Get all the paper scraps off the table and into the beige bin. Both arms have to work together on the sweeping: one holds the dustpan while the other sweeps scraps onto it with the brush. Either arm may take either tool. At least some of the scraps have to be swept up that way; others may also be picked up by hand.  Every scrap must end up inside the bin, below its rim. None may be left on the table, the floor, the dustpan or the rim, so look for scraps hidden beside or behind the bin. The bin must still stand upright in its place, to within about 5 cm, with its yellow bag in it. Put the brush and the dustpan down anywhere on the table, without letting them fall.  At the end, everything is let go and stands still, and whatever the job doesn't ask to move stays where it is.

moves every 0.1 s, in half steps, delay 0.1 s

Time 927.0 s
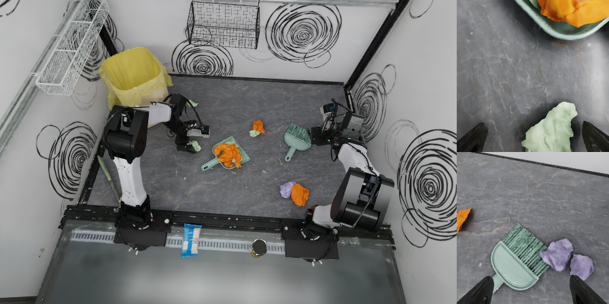C561 R584704391483565574598499522072 L461734390543590500492504400089

L485520477490498505500
L487516481492498504500
L489510487494500504500
L489510487494500504500
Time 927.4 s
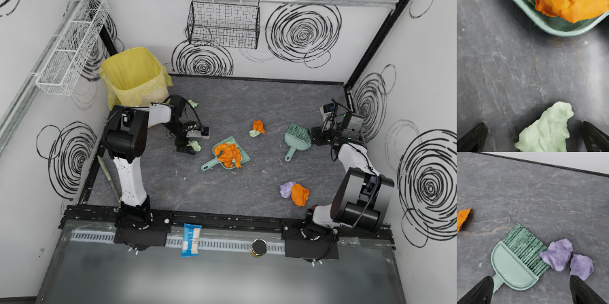C561 R584704391483565574598499522072 L461735389543590499492502400089

L489510487494500504500
L489510489494500504500
L491510488494500504500
L493510490496500504500
L493508490
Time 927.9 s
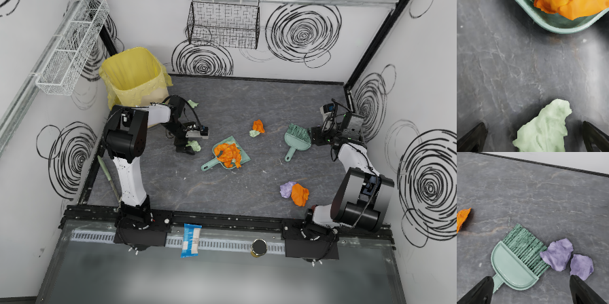C561 R584704391483565574598499522072 L460735388543590498493501400089

L493508490
L495508490496500504460
L496508492496500504460
L496506500500500504460
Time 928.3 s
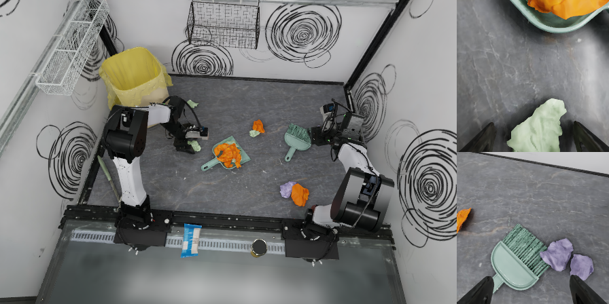C561 R584704391483565574598499522072 L460735387543590497493500400061

L496500500500500504460
L496500498500500504460
L496500498498500504460
L493498484492500504460
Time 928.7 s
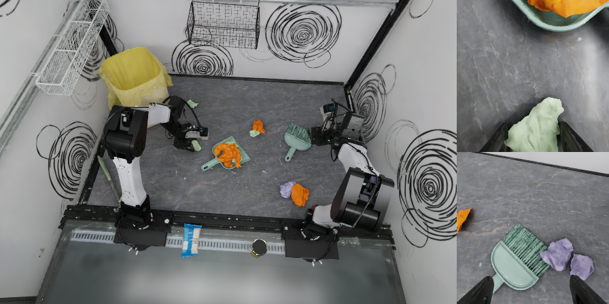C561 R584704391483565574598499522072 L460736387543590497493500400048

L491492474488500507490
L493452476486496505490
L495412478486492505490
L494356500492472496490
L498302536503452486490
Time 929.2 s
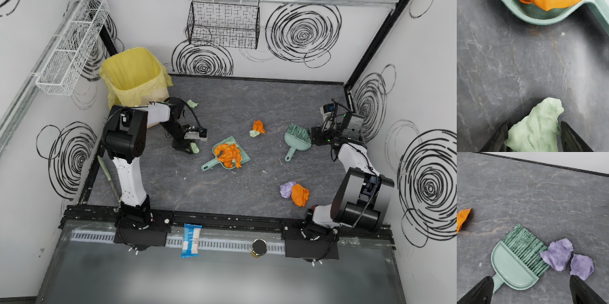C561 R584704391483565574598499522072 L457733383539592489494491401048

L495270562515426477490
L489266561517408471490
L480278547514398469490
L476284545516392469490
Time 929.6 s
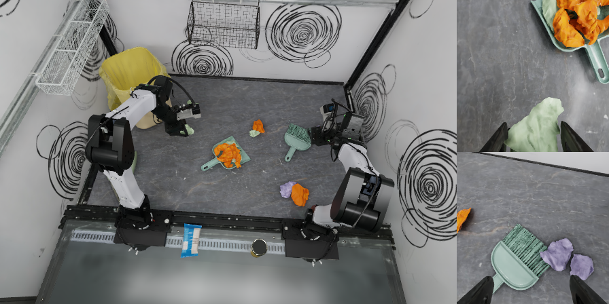C561 R584704391483565574598499522072 L453706390542590508528496404048

L481276551524392469490
L481266555532392470490
L462262570546396468490
L442262583554400465490
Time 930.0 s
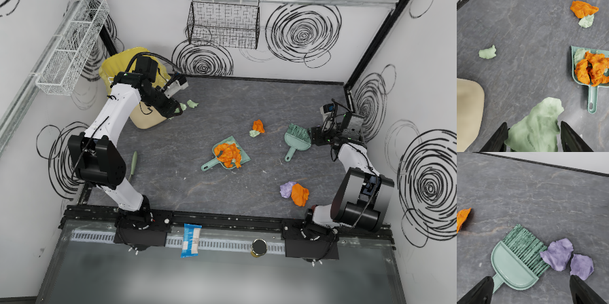C561 R584704391483565574598499522072 L448679397537585537572499430048

L415286597562412465490
L394300612570422466490
L376336615571434472490
L374356615571448478490
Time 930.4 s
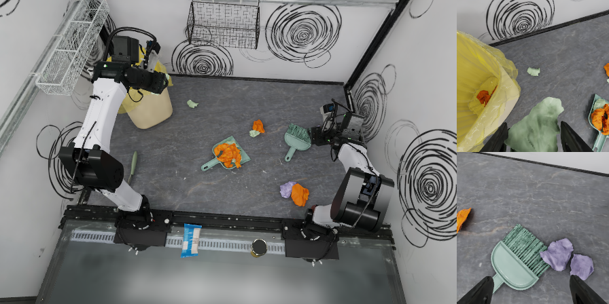C561 R584704391483565574598499522072 L431657411519571568596501473048

L388400610559462487490
L397436604550474491490
L422482586532486496490
L444516573520496499490
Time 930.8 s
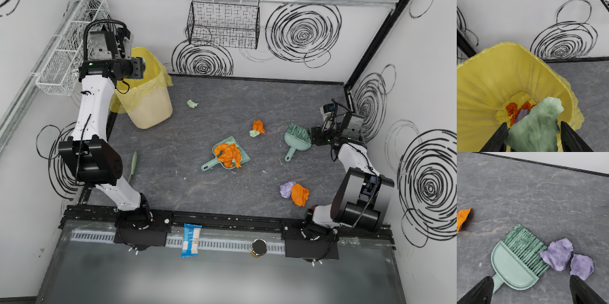C561 R584704391483565574598499522072 L411659424505562578600500494048

L477514555516504499490
L500498546516508499490
L512460535524510499490
L516432531530510498490
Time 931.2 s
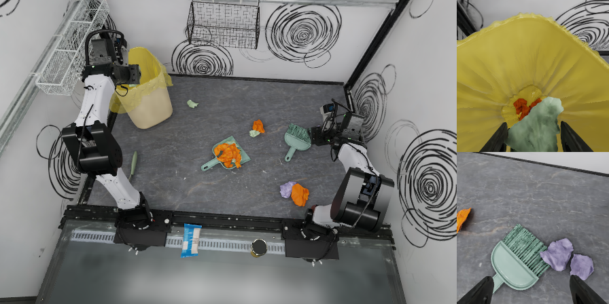C561 R584704391483565574598499522072 L405672428503569573600499497048

L517422527532508498490
L517422525530508498490
L515424523528508499490
L515424523528508499490
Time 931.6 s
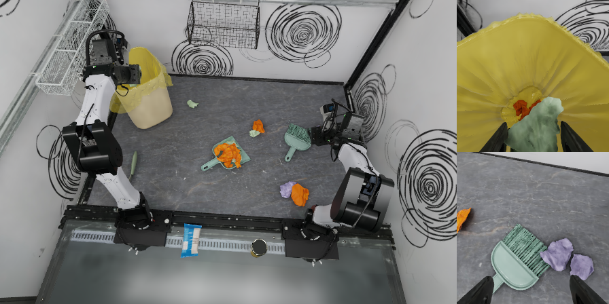C561 R584704391483565574598499522072 L405672429503568573600499496047

L515428521528508499490
L511432519524506501490
L509440514520504501490
L506450506516502501490
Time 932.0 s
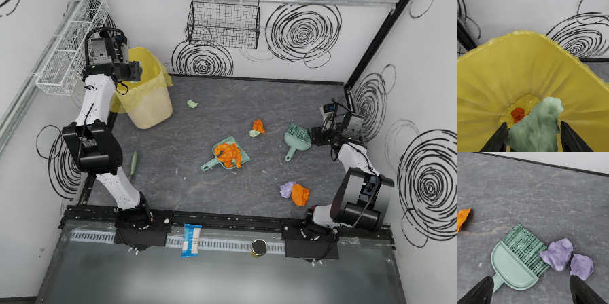C561 R584704391483565574598499522072 L406667432506562578600498493047

L504470500510500501490
L502486496
hold
L498512498
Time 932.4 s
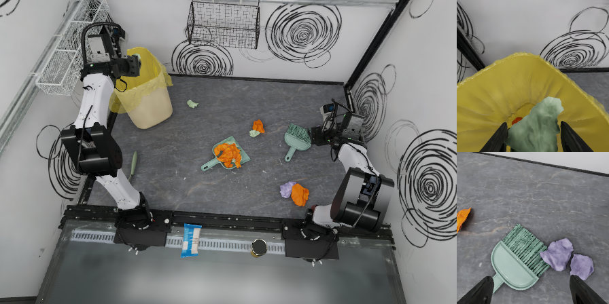C561 R584704391483565574598499522072 L407662432507557582600499492047

L496514498
L496514498
L498514498
L498512498
L498512498496498500460
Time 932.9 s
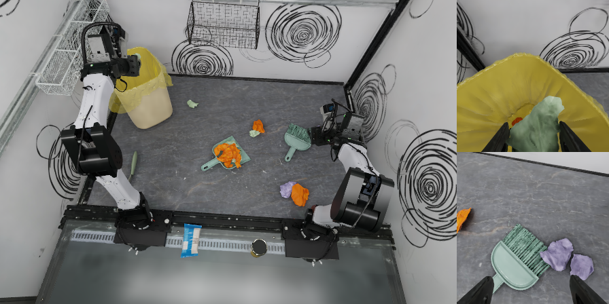C561 R584704391483565574598499522072 L407661432507557582600500492045

L496512498496498500460
L498512498496498500460
L498512498
L498512498
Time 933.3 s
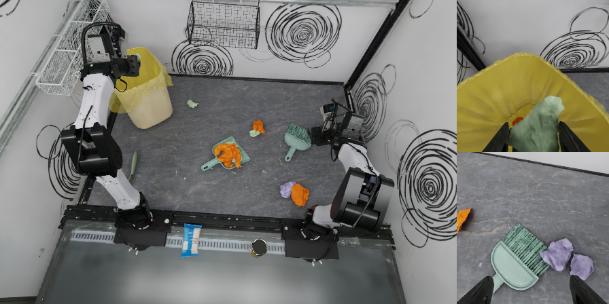C561 R584704391483565574598499522072 L407662432506557582600500493044

L500510498
L500506500
L500504500
hold
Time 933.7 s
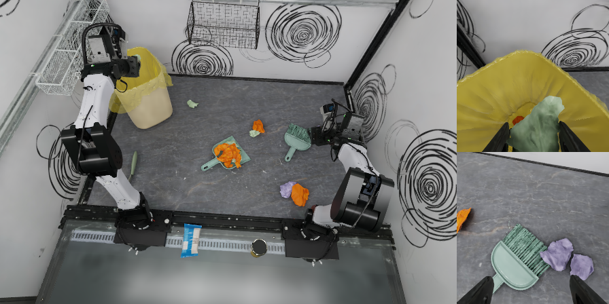C561 R584704391483565574598499522072 L407663432506558581600500493044

hold
L500502502498500500535
L498500502500500500535
L500476504506494498530
L502450508512488497500
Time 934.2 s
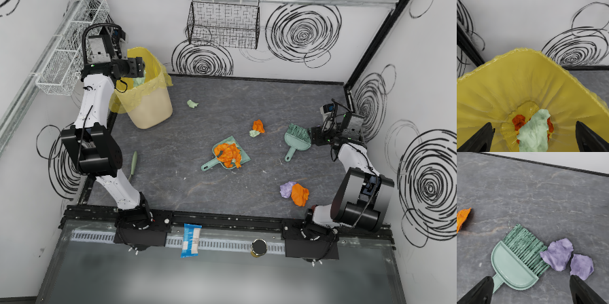C561 R584704391483565574598499522072 L407663432505558581600499494078

L528432495514474499500
L549416479516464501500
L595430449512454501500
L622442421508446500500
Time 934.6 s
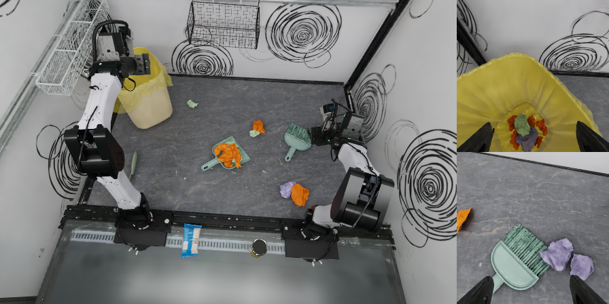C561 R584704391483565574598499522072 L418658431496557582600500504078

L640468419508440498500
L640502425504436494500
L610554466500432492500
L588588505500432492500
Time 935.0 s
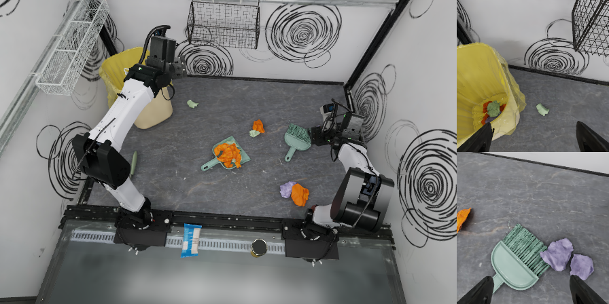C561 R584704391483565574598499522072 L447654420486554583598497518078

L532636546496432496500
L487666565492432498500
L452670571492436498500
L438660575494442498500
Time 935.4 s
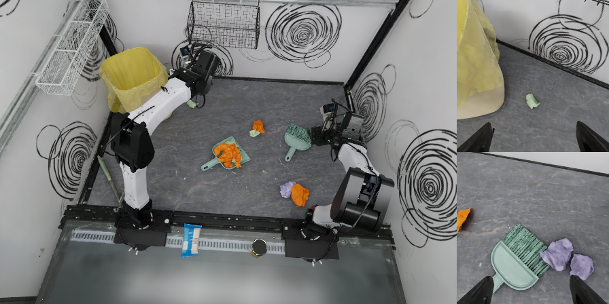C561 R584704391483565574598499522072 L459677426466560573590497544078

L442648573496448498500
L454646573494454498500
L472650570494462494500
L481656567491468490500
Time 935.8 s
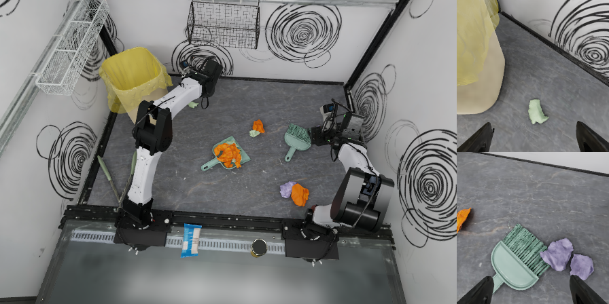C561 R584704391483565574598499522072 L454704440452564560576497564078

L484648541487478489500
L483636519485486487500
L482606495483492491500
L487578491488496495500
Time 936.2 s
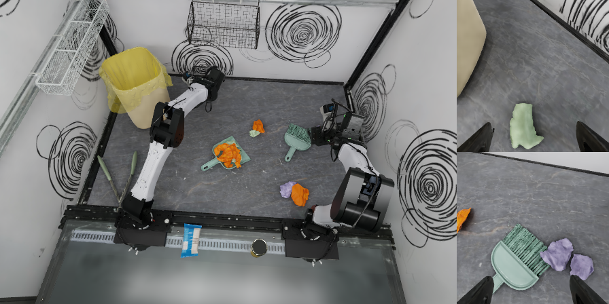C561 R584704391483565574598499522072 L453727447451570552569495572078

L493558490490498501500
L491554488490500503500
L489552487490500505500
L489548485490500507500
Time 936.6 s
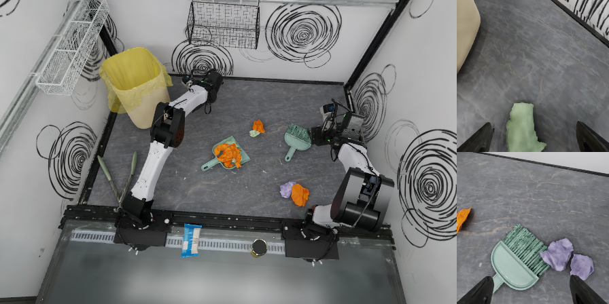C561 R584704391483565574598499522072 L453730447452571551568494573078

L489540487490500507500
L491534488490500507500
L489532487490500507500
L489532487490500507500
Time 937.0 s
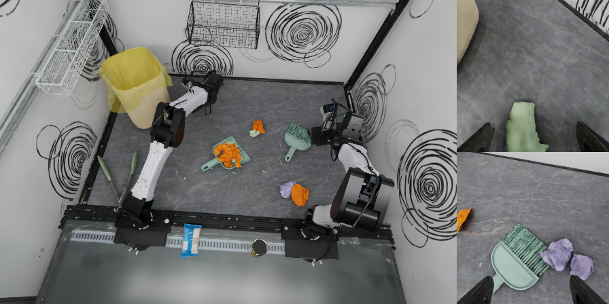C561 R584704391483565574598499522072 L453732447452571551568494573078

L489530487490500507500
L489532487490500507500
L489530487490500507500
L489524489490500505500
L492512492494500504500
L494508492
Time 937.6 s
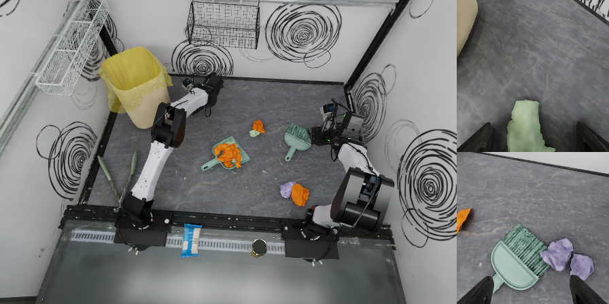C561 R584704391483565574598499522072 L453735446451571550569496573078

L494508494
L494508494
L496508494
L498506496
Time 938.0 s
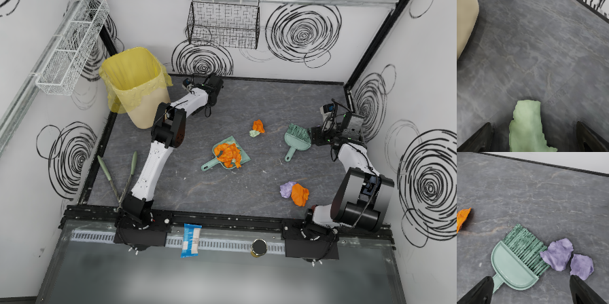C561 R584704391483565574598499522072 L452735446450571549569498573078

L498506496
L498506498
L500506498
L502506498
L502506498
L502506498
L500504498
L500504498
L500506498
L502504498
L502506498498500498460
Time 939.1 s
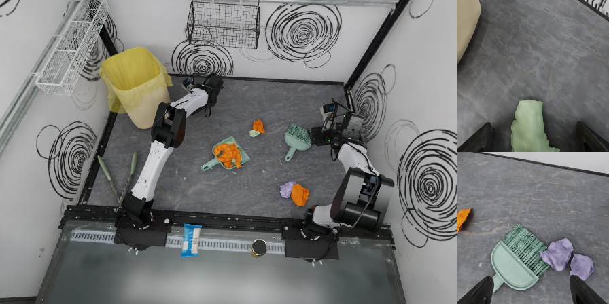C561 R584704391483565574598499522072 L452735446449571549569499573078

L502506498498500498460
L504504502500500496460
L506504504500500496461
L506504502500500496468
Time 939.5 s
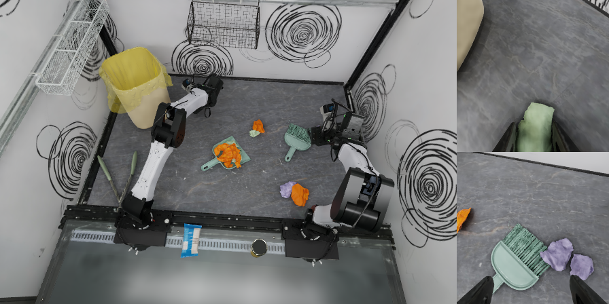C561 R584704391483565574598499522072 L451735445448571548568500573032

L506504502500500496469
L502498498498500500469
L496492492496500504490
L498446494503500510490
L498398498509500516490
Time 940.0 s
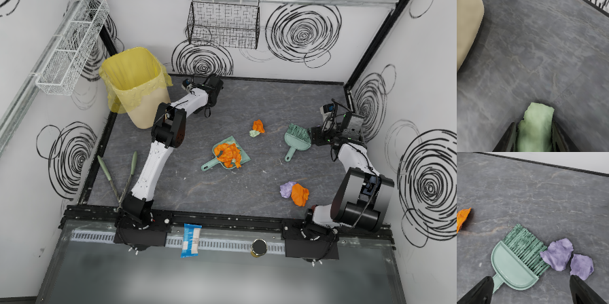C561 R584704391483565574598499522072 L451735445448571548568500573032

L505340484515504519490
L515284473525506523490
L520240455533510524490
L517206443539510524490
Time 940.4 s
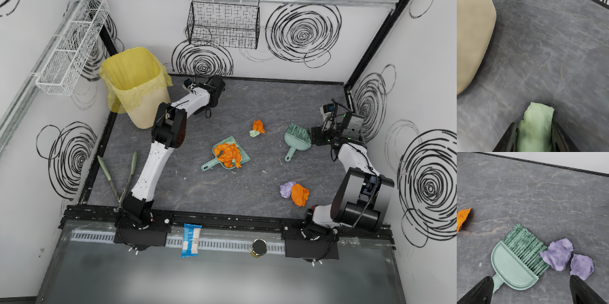C561 R584704391483565574598499522072 L453726439445569547571509570032

L508204431541510524490
L500220424539508526490
L494242420535508526490
L494252420533510524490
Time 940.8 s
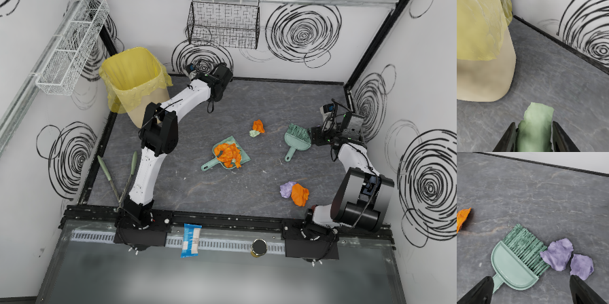C561 R584704391483565574598499522072 L458696430444559558575506566032

L463256440533508520490
L430254458533504516490
L383278492526498509490
L349302518522494501490
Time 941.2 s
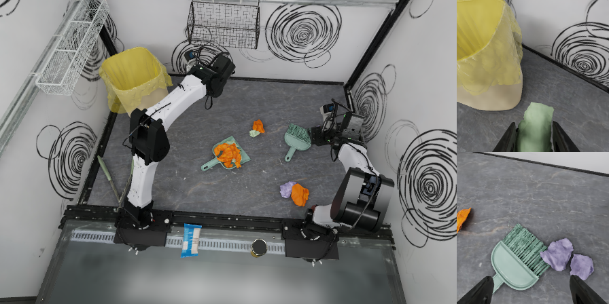C561 R584704391483565574598499522072 L457671423446551567580507560032

L332340541518490497490
L340372548514492493490
L363396557517496489490
L375424567519498485490
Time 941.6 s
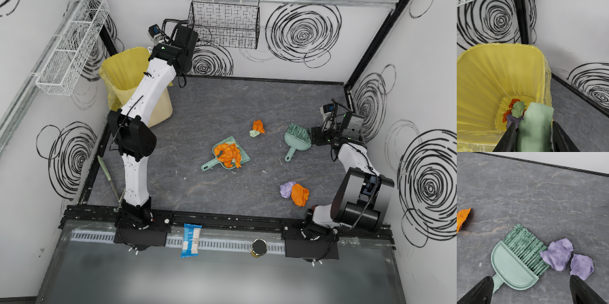C561 R584704391483565574598499522072 L429655431441550563574503567032

L400496541505500486490
L419546516495500486490
L452544493495502490490
L475500483508502492490
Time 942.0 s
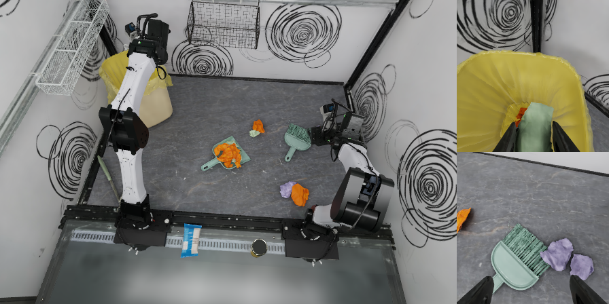C561 R584704391483565574598499522072 L411668436441561553571507570032

L497430490528504495490
L500390496536502498490
L496394496532500500490
L496398498532500500490
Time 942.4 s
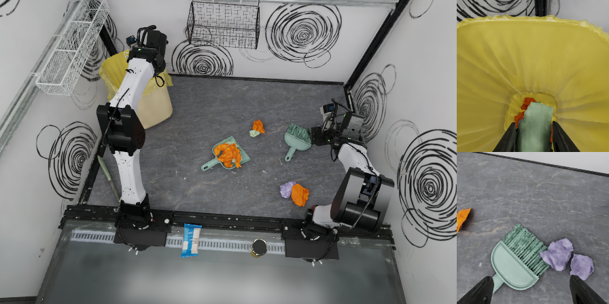C561 R584704391483565574598499522072 L410676435444566550572508569032

L496400498530500500490
L494400498530500502490
L494406496528498503490
L494420494522498501490
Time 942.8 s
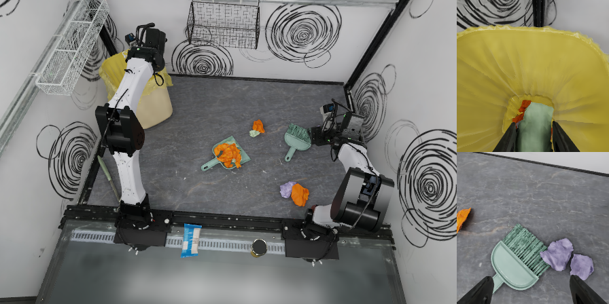C561 R584704391483565574598499522072 L410671435445564554572504569032

L494448496514498501490
L496474498508498504490
L496496500
L498506500
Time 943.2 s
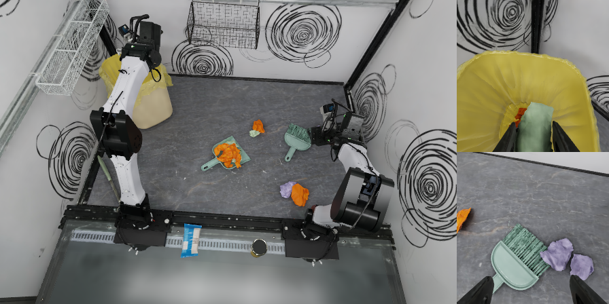C561 R584704391483565574598499522072 L409662435445558560572498569032

L500510498
L500512498
L502512498
L502508498
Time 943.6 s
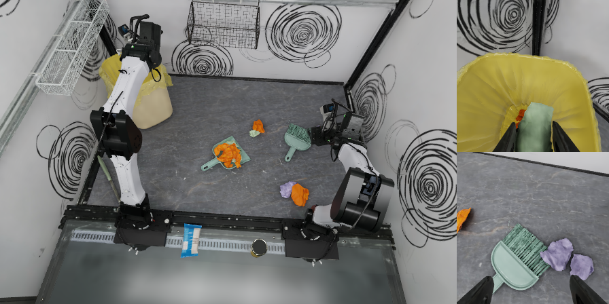C561 R584704391483565574598499522072 L409663435444558559572499570032

hold
hold
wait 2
L500498498498500500540
L498498496498498502540
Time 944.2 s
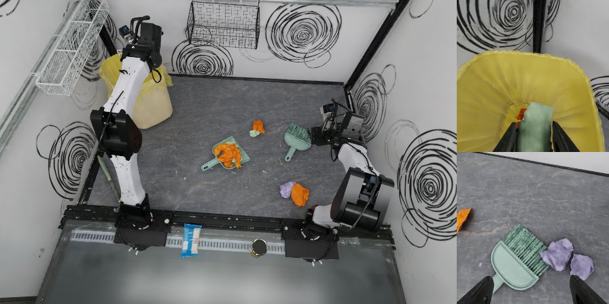C561 R584704391483565574598499522072 L409663435444558559572499570034

L510470497502502508540
L522444499507504512525
L556424493511522509519
L583414488512536505508
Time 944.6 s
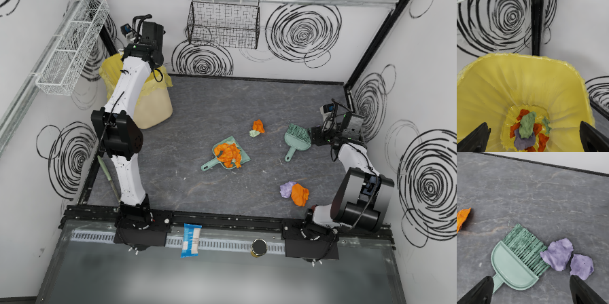C561 R584704391483565574598499522072 L412660435443556561573500568088

L618448468502560500500
L648480454494580492500
L673510443484596493500
L691520444480606493500
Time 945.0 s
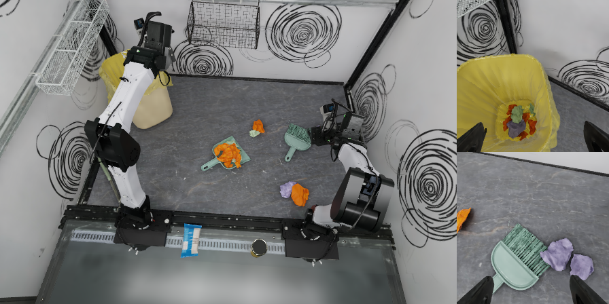C561 R584704391483565574598499522072 L432651426466555576592501540092

L701522443480610493500
L705524439480614495500
L705518437484612497500
L703514435488612499500
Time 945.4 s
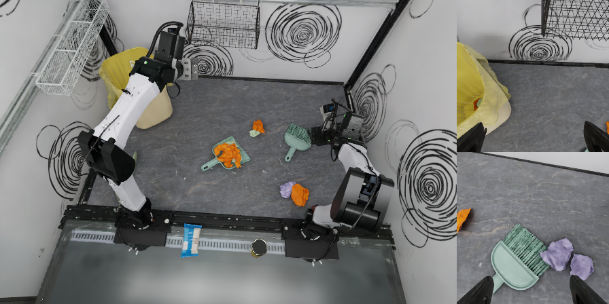C561 R584704391483565574598499522072 L457653417504562578600501494092

L698518427492610498500
L692524422496606498500
L684542414500602496500
L680562410502598496500
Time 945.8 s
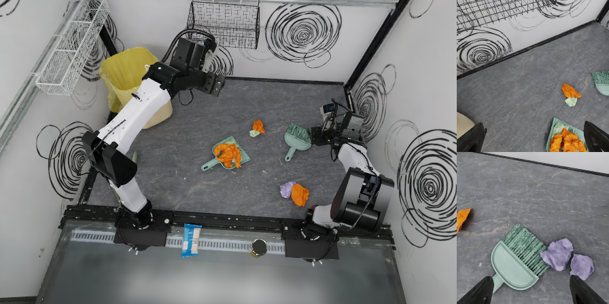C561 R584704391483565574598499522072 L488655403544565562581502441092

L667590401502594494500
L659590394504590492500
L652588388505586488500
L648580386507586484500
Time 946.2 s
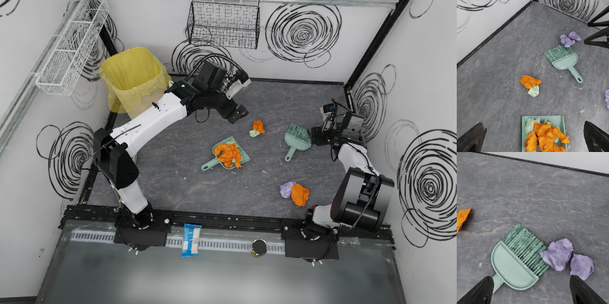C561 R584704391483565574598499522072 L510672386564568536548502412092

L648582386505584482500
L646594386501584484500
L642604384497584486500
L636610379495586488500
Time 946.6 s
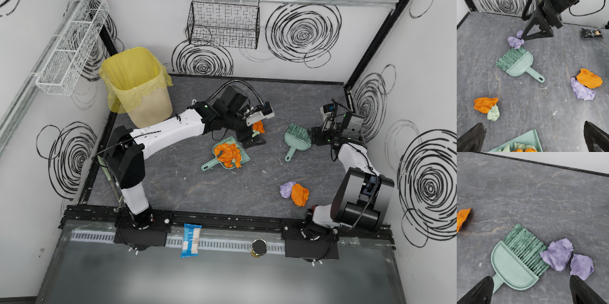C561 R584704391483565574598499522072 L528683370575565513515503401092

L628610375493586488500
L625604371491586488500
L630588375491584486500
L630580377489582485500
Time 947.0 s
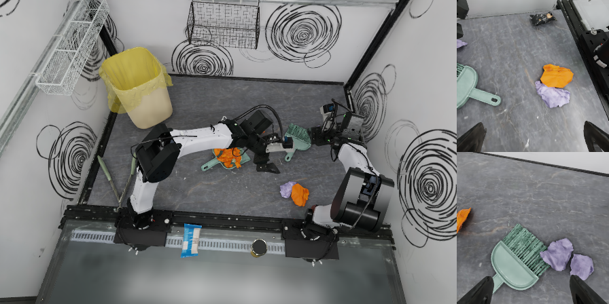C561 R584704391483565574598499522072 L547703351573566482476500403092

L622578391491574480500
L613586404491566480500
L568608430489548491500
L530624454488532499500
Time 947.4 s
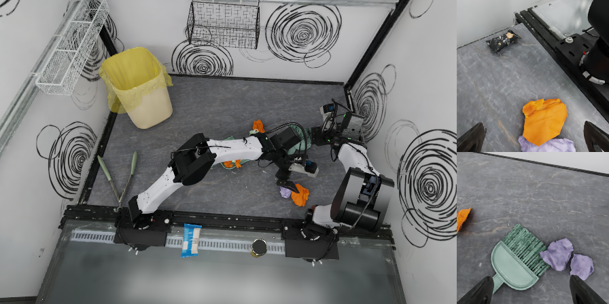C561 R584704391483565574598499522072 L569715337569560459445506417092

L497612474484518505500
L491590488484510503500
L494562494486508501500
L492552494486506501500
